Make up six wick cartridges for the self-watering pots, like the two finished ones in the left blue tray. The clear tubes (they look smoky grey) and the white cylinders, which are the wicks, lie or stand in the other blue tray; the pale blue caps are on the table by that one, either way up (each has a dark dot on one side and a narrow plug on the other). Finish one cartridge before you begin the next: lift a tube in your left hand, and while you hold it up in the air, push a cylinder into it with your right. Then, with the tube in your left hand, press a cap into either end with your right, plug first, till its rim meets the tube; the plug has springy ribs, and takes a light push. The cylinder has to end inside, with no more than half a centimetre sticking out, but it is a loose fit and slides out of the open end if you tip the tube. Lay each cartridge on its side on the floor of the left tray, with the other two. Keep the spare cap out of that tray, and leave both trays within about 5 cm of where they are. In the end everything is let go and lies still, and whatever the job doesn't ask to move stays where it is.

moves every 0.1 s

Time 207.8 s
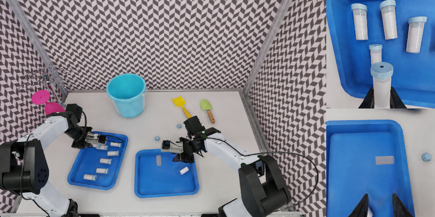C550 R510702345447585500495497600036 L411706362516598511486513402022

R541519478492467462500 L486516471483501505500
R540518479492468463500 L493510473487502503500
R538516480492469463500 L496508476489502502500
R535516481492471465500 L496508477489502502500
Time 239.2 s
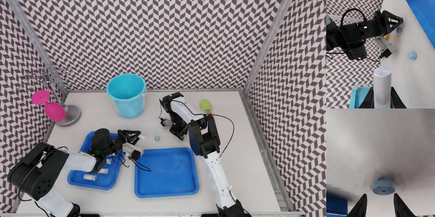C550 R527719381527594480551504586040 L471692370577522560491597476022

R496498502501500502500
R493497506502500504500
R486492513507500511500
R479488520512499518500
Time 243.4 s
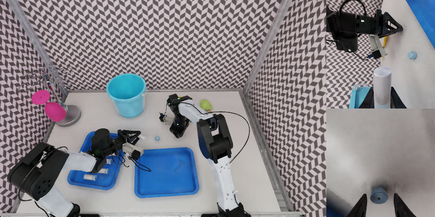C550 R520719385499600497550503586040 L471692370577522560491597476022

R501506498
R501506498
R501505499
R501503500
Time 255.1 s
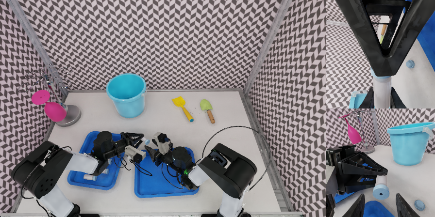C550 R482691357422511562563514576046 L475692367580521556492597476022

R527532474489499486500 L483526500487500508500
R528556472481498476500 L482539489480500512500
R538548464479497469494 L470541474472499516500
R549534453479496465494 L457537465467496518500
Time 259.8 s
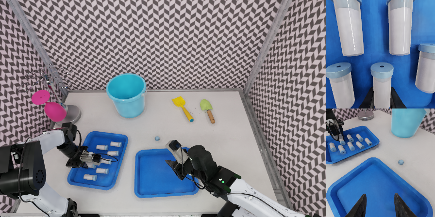C550 R504683337433552553562502578041 L407720343519598496484499401022

L500502501
hold
hold
L500501501501500500520
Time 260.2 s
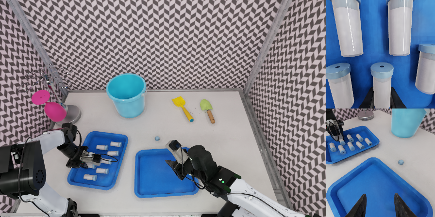C550 R504683337433552553562502578041 L407720343519598496484499401025

L500501501501500500520
L500501502501500500514
L500501503
L500501503
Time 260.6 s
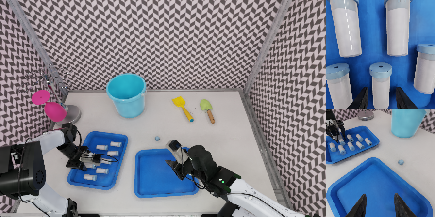C550 R504683337433552553562501578041 L407720342519598496484499401041

L500501503
L500501503
L500501503
L500501501
hold
L501499498499500500500
L501497496498500499500
L501490493497500499500
L502483491496500499500
L502471492496498499500
L502459494497497499500
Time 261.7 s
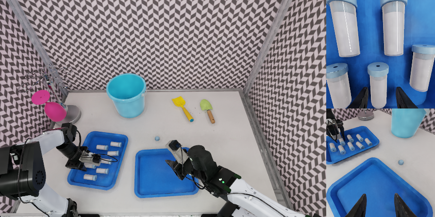C550 R504683337433552553562501578041 L407717342519598495484498401042

L501450501499490498500
L500449502500484497500
L497454501499474495500
L495459501499467493500
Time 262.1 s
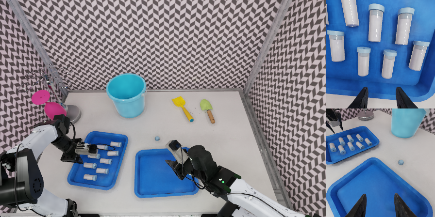C550 R504683337433552553562501578041 L405705346520598503500503400042

L493464501498461491500
L492467503499458490500
L492469504500458490500
L492469505501458490500
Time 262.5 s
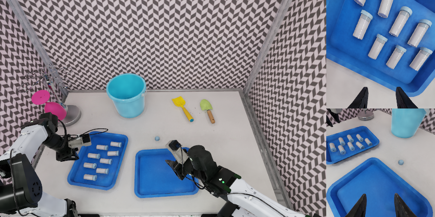C550 R504683337433552553562501578041 L400699348522597512539502408042

L493469505502463491500
L494470505503467492500
L497474504503476494500
L499478503503483495500
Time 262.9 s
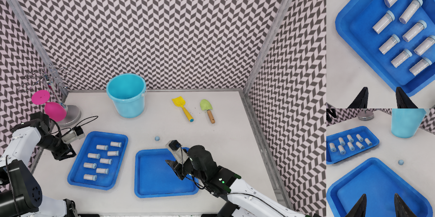C550 R504683337433552553562501578041 L397695349522596520564501424042

L501481503502489496500
L502483503502494497500
L503484503503496498500
L503485502502498498500
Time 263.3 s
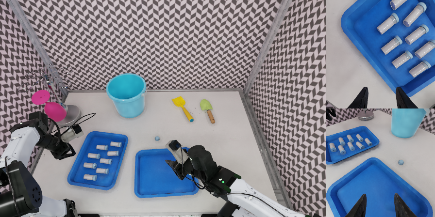C550 R504683337433552553562501578041 L396694349521595521569500428042

L503486501502498498500
L503486501502499498500
L503488500
L503492499
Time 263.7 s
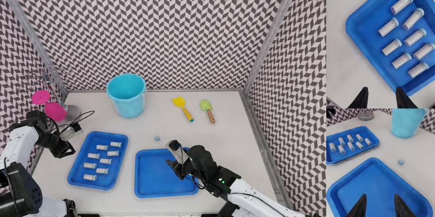C550 R504683337433552553562501578041 L397691350522595523570501428042

L502497498
hold
hold
hold
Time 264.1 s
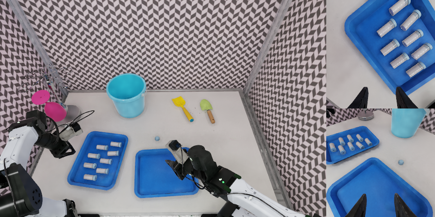C550 R504683337433552553562501578041 L397690349523595523570500428042

hold
hold
hold
hold
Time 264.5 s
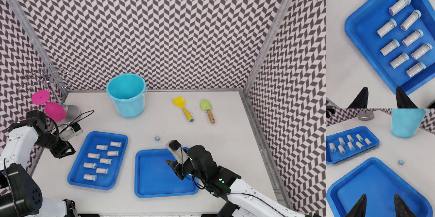C550 R504683337433552553562501578041 L397690349523595523570500428042

hold
hold
hold
hold
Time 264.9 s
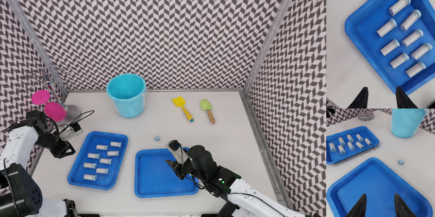C550 R504683337433552553562501578041 L397690349523595523570500428042

hold
hold
hold
hold
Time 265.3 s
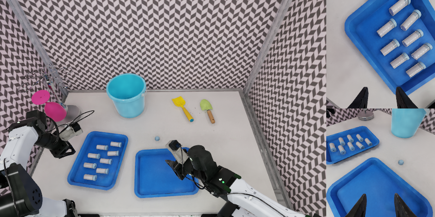C550 R504683337433552553562501578041 L397690349523595523570500428042

done
